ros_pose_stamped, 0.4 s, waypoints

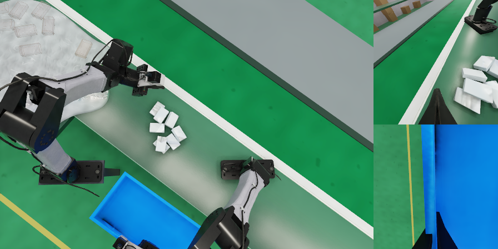R -271 84 -53, 13 30 -94, 81 -58 -7, 4. L 291 8 76, -7 -86 -51, -98 16 -13, 0. Camera -4 -5 849, 20 -10 -97, -2 -100 10
right_pose: {position: {x: -0.2708, y: 0.0839, z: -0.0532}, orientation: {x: -0.880, y: -0.446, z: -0.128, w: 0.106}}
right_gripper: {position: 0.0038}
left_pose: {position: {x: 0.2907, y: 0.0084, z: 0.0761}, orientation: {x: 0.537, y: -0.683, z: 0.362, w: 0.336}}
left_gripper: {position: 0.0000}

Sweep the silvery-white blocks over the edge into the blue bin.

right_pose: {position: {x: -0.2206, y: 0.0812, z: -0.0743}, orientation: {x: -0.884, y: -0.437, z: -0.148, w: 0.079}}
right_gripper: {position: 0.0000}
left_pose: {position: {x: 0.2801, y: -0.0459, z: 0.0261}, orientation: {x: 0.409, y: -0.736, z: 0.399, w: 0.362}}
